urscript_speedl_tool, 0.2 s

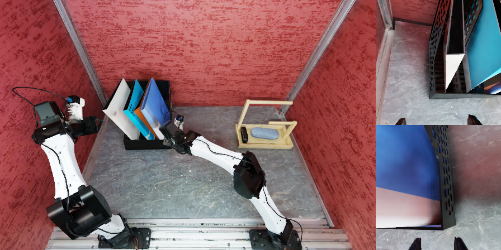R -66 756 532, -24 71 66, 95 32 0, 30. L -374 586 479, 15 64 76, 97 -24 1, 55. Camera 895, 1 78 63, 100 -2 0

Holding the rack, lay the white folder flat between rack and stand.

speedl(in_tool([0.006, -0.006, -0.004, 0.03, 0.01, 0.02]), a=5) # right
rq_move(175) # right
speedl(in_tool([0.012, -0.011, 0.001, 0.01, -0.02, -0.02]), a=5) # left
rq_move(102) # left
